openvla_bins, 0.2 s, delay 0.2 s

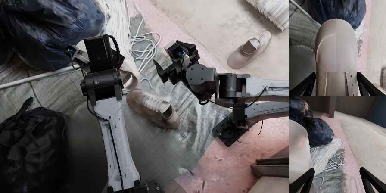R 73 -139 719, -54 -69 49, 78 -62 -2, 94. L -133 -96 709, -21 -28 94, 55 -83 -12, 82. Camera 933, 0 -30 -95

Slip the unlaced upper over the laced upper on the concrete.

115 145 119 134 125 114 254 128 128 128 128 128 128 205
